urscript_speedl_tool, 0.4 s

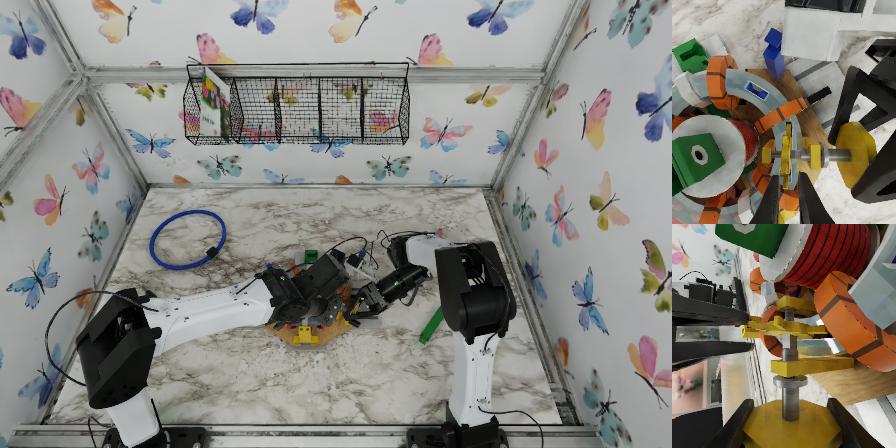R 39 802 382, -80 47 -37, 27 84 47, 56. L -20 766 394, 26 86 44, 87 -1 -50, 15. Camera 883, 0 78 63, 100 0 0

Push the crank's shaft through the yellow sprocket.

speedl(in_tool([0.000, 0.000, 0.000, 0.00, 0.00, 0.00]), a=5) # right
rq_move(215) # right
speedl(in_tool([0.000, 0.001, 0.022, 0.00, 0.00, 0.00]), a=5) # left
rq_move(215) # left
